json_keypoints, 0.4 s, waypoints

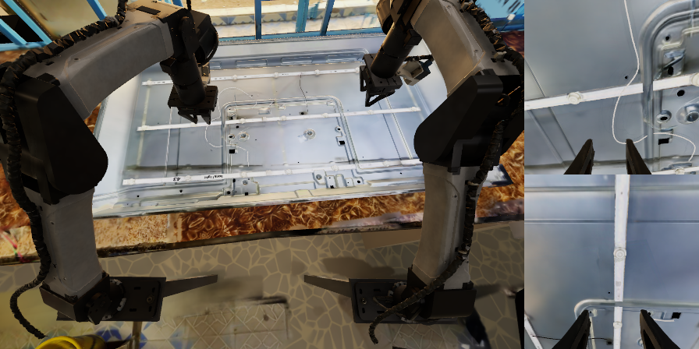R 488 -285 78, 2 0 -100, -99 -10 -2, 48. L 412 146 71, -2 2 -100, -7 -100 -1, 31. Camera 61 -12 552, 38 0 -92, 1 -100 0
{"right": {"points": [486.1, -284.7, 197.5, 521.8, -281.8, 78.1, 454.6, -288.7, 77.0]}, "left": {"points": [414.2, 144.2, 190.9, 410.1, 120.6, 70.6, 414.0, 171.6, 71.3]}}

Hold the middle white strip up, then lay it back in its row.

{"right": {"points": [487.8, -284.4, 186.4, 519.1, -281.5, 65.9, 452.8, -288.4, 66.9]}, "left": {"points": [414.2, 144.2, 190.9, 410.2, 120.9, 70.6, 414.0, 171.3, 71.3]}}
